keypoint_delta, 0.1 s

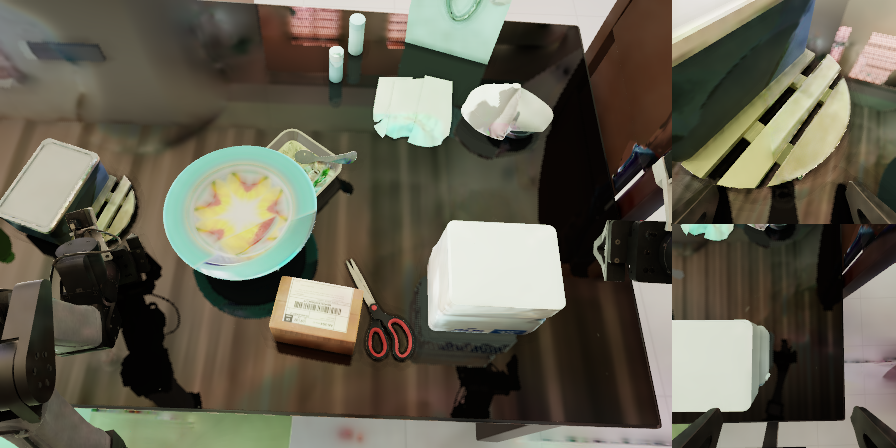R 383 590 260, 3 89 46, 100 -1 -5, 92. L -394 889 386, -26 57 78, 95 -1 32, 92. Camera 903, 2 90 44, 100 -2 0

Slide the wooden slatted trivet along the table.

L503500511477504501485500481
